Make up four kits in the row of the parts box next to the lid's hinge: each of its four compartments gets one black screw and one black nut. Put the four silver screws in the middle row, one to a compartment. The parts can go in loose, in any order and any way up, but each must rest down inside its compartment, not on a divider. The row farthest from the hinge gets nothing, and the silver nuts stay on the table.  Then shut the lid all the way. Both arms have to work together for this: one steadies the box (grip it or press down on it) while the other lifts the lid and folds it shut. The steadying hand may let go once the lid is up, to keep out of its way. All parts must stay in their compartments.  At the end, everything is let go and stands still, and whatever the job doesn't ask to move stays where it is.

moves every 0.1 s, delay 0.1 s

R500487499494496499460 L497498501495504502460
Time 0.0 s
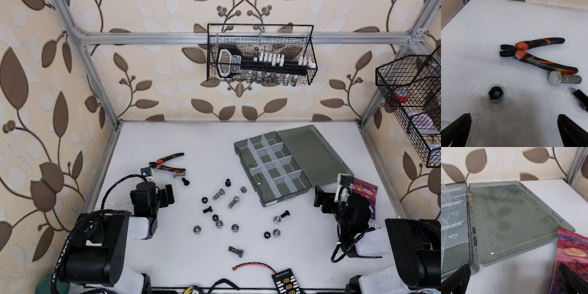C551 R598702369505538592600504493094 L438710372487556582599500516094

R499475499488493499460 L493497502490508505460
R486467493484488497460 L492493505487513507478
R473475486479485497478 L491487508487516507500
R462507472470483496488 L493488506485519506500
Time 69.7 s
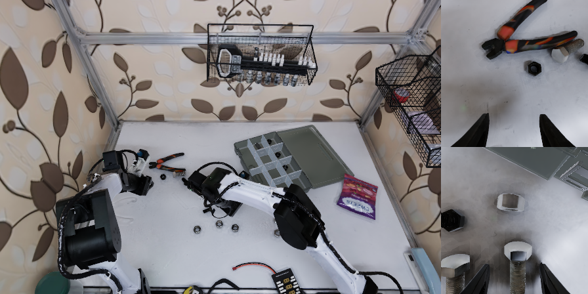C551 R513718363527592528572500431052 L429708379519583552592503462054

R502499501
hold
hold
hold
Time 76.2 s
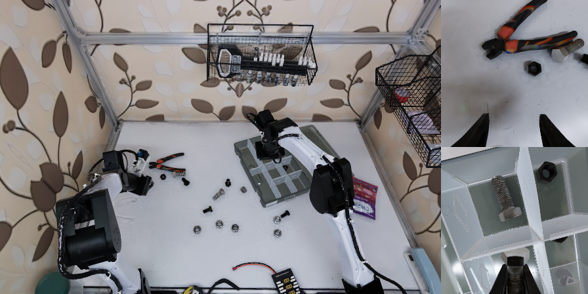C551 R546711409503597525600494508015 L429708379519583552592503462054

R503511500499501500508
R503510499499501500506
R504510498
R504510497
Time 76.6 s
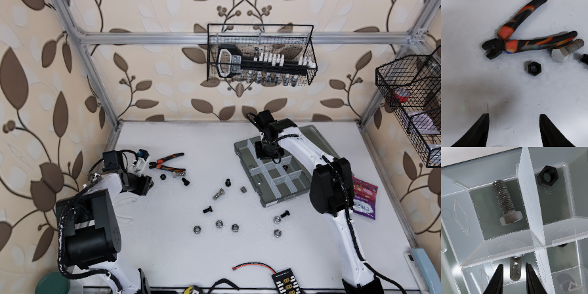C551 R546712409503596526600495508022 L429708379519583552592503462054

R503506498
R500502499
R500487498
R500473497
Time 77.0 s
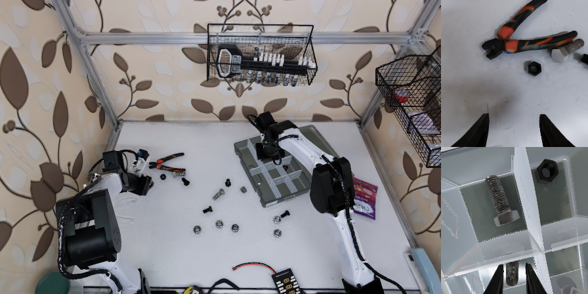C551 R547714409504597526600494507022 L429708379519583552592503462054

R498458496
R496450496501499501500
R496454492
R487472479497498499500
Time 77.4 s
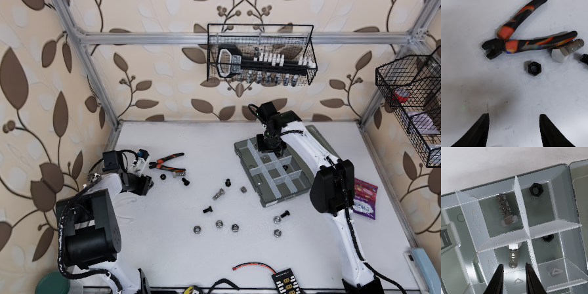C551 R546698411502595530600496507022 L429708379519583552592503462054

R477484471496498499500
R470493464495498499500
R461489463498498501514
R460482467501499502514
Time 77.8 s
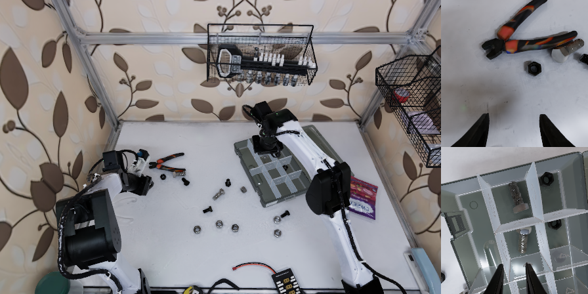C551 R540700405503597524599495510025 L429708379519583552592503462054

R463478470504500503508
R463478475506500504500
R464481474505501503500
R463481477506501504500
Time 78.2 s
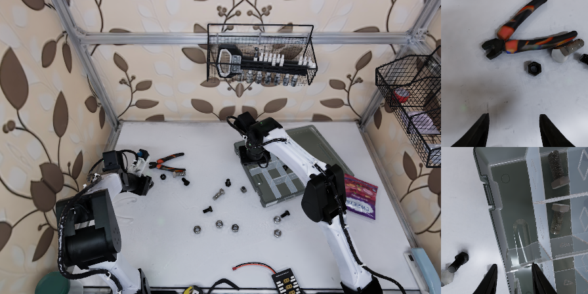C551 R528701394502598522599495514036 L429708379519583552592503462054

R462484477506501503500
R465487477505501503500
R469486481505501503500
R476487485505502503500
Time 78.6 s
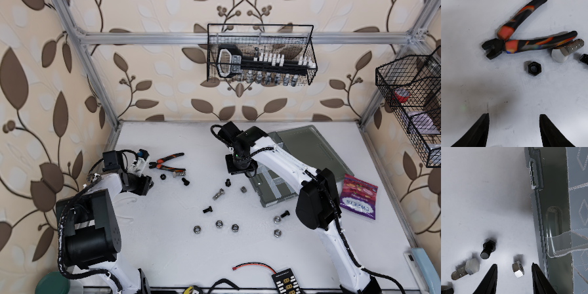C551 R516703386500597522599497516036 L429708379519583552592503462054

R484492491505503502500
R489496495504503501500
R492496498505502501500
R492495499505502502500
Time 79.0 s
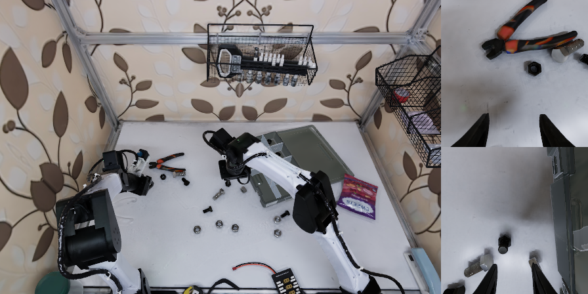C551 R511705382499597523599498515036 L429708379519583552592503462054

R493498498504501501500
R491494499504501502500
R490492500505501502500
R491494499504501501500
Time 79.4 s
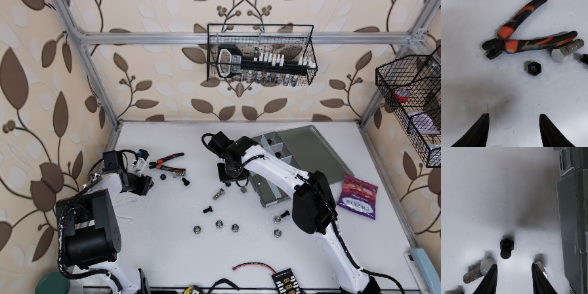C551 R510707382498597523599498515036 L429708379519583552592503462054

R493496497503501500500
R495495498
R496495498
R497495499
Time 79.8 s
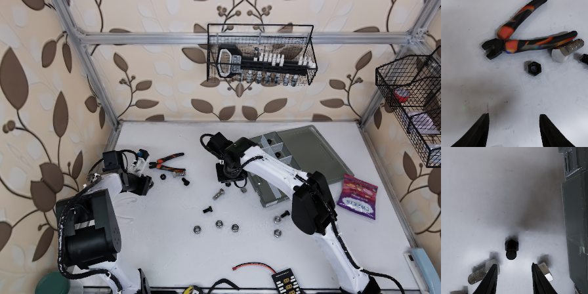C551 R509707382497597524599499515036 L429708379519583552592503462054

R497495499
R497495499
R497495499
R497495499
R498495499
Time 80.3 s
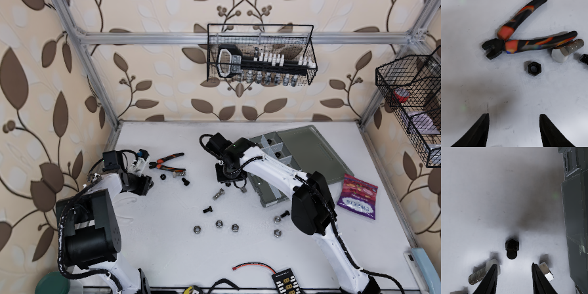C551 R508707381498597525599498514036 L429708379519583552592503462054

R499496501
R500496501
R500496501
R500496501
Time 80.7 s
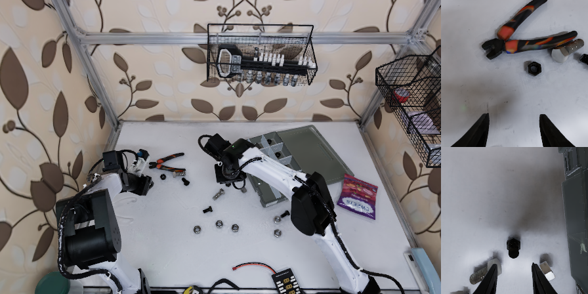C551 R508707381499597526599498514036 L429708379519583552592503462054

R500496501
R500497501
R501498500
hold
hold
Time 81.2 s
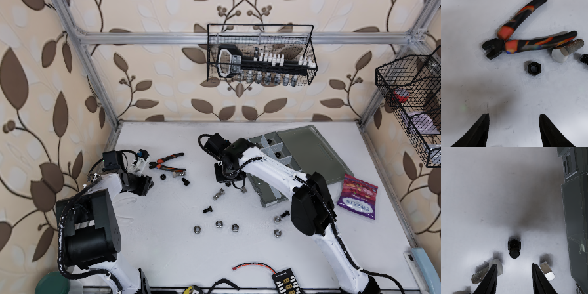C551 R508706382498596527599498514036 L429708379519583552592503462054

hold
R501507502
R501513504
R501515505
R500520504
R500523503
R500524503
R500524503499499500500
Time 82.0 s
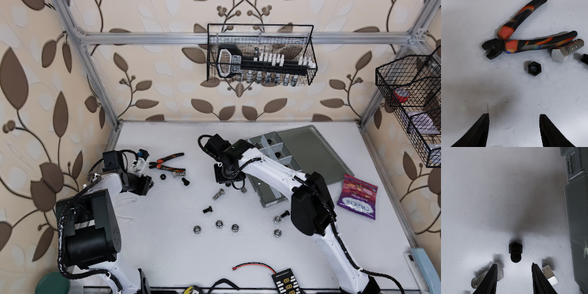C551 R507708382497596527599499514036 L429708379519583552592503462054

R501523503
R502525501
R501523502
R501522502
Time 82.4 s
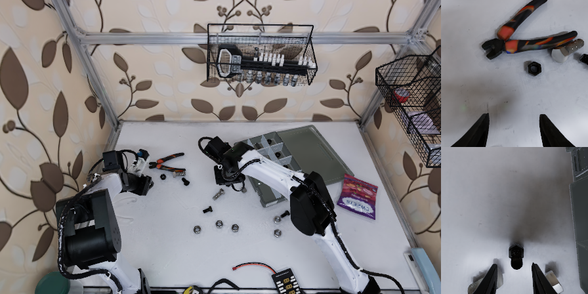C551 R507711382497596528599499514036 L429708379519583552592503462054

R501519502
R502519501
R502517501
R503517501
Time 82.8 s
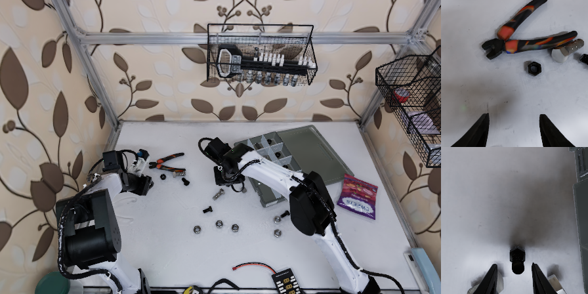C551 R506712383496596528599500514036 L429708379519583552592503462054

R503517501
R503517501
R503515500
R501513499
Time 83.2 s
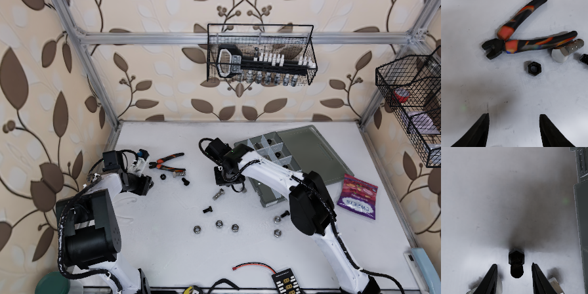C551 R507713383497596528599499514036 L429708379519583552592503462054

R500508498
R499503498
hold
hold
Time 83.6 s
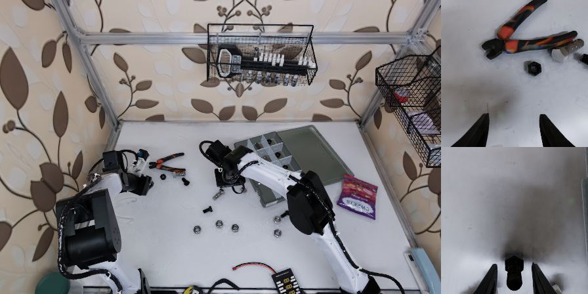C551 R507717383498596527599498515036 L429708379519583552592503462054

hold
hold
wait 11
R500498500500500500464
R500498500500500500464
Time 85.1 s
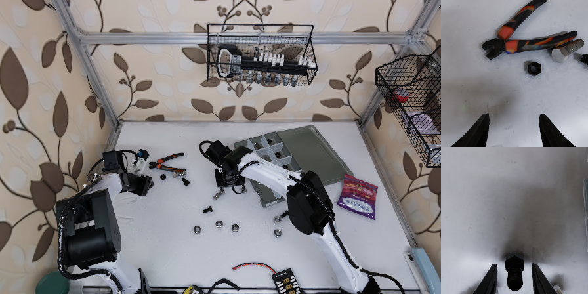C551 R507717383497596526599499515025 L429708379519583552592503462054

R500498500500500500486
R500498500500500500488
R500498500500500500488
R500499500500500500488
R499484499
R499470498
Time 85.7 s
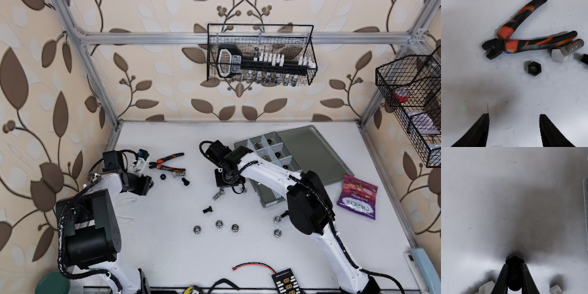C551 R508717382498597526599498515013 L429708379519583552592503462054

R502448502503501500490
R505433507507502500490
R518442515507502499490
R529455521507503498490
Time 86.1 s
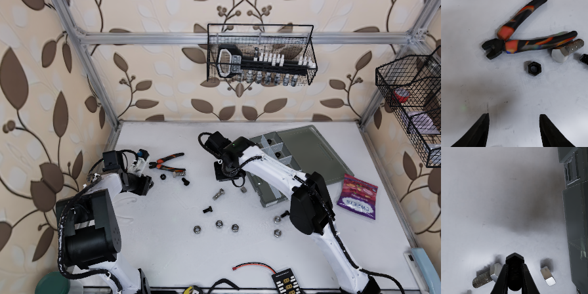C551 R507704384497596528599499515013 L429708379519583552592503462054

R537466526507503497490
R531473524507503498490
R529473527509502499490
R528473529510500499490
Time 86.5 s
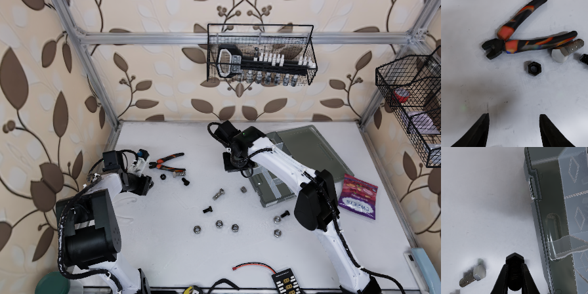C551 R517700390501596529599496511013 L429708379519583552592503462054

R531474533511500499490
R523478527510500500490
R527480531510501499490
R528481532510501499490
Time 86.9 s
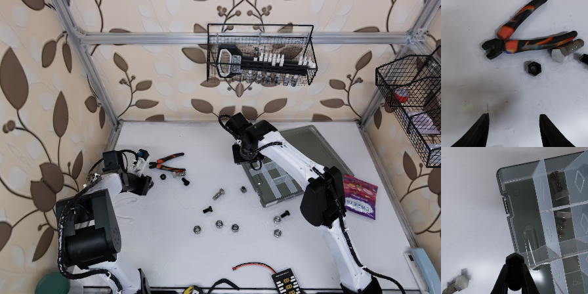C551 R525697397502594533599494510013 L429708379519583552592503462054

R530480536511501499490
R524481531510501499490
R525481533511501499490
R525481535511501499490
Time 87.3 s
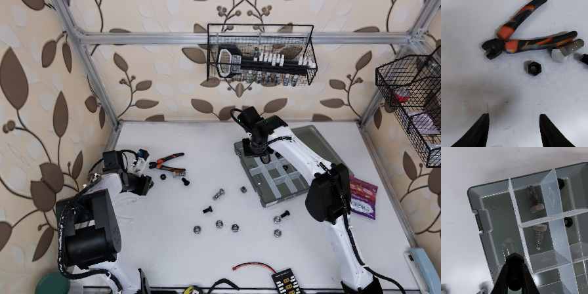C551 R534696404505593536599492508013 L429708379519583552592503462054

R529480540512501498490
R522482535511501499490
R525490536510501498490
R524500535508501496490
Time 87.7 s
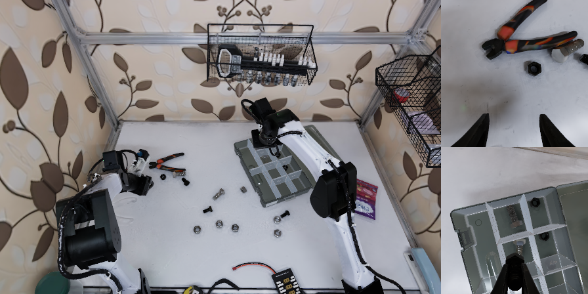C551 R543691412506591542599491506013 L429708379519583552592503462054

R524503535508501496490
R523503534508501496490
R520506529507501497490
R513506526507501498490
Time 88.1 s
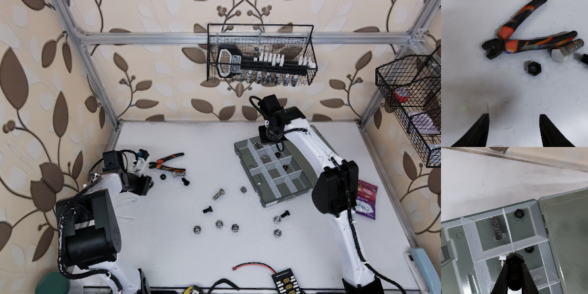C551 R550693418509589544599488506013 L429708379519583552592503462054

R508507523507501499490
R505508520506501499490
R505509518506501499490
R506512516504501498490
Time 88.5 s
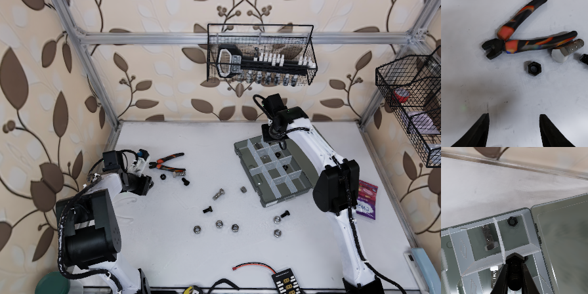C551 R552694422509588547599488505013 L429708379519583552592503462054

R508514515504501498490
R508513515504501498490
R508512515504501498490
R506507514504501499490
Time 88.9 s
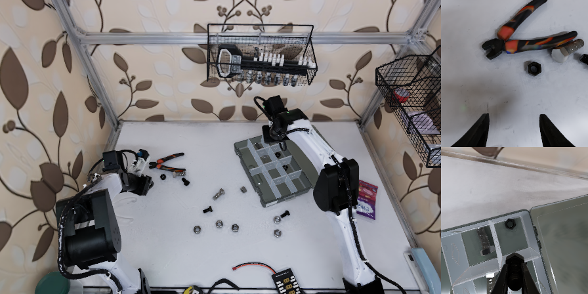C551 R554697423509588546599487505013 L429708379519583552592503462054

R504505513504501499490
R503506511504501499490
R502506511504502499490
R502506510503502499490
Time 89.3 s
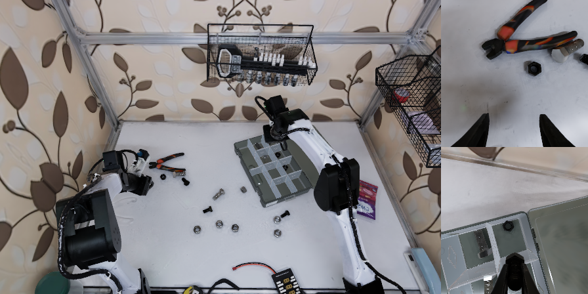C551 R554697424509588547599487505013 L429708379519583552592503462054

R502505510503502499490
R502504509503501499490
R502500508503501500490
R501494506503501500490
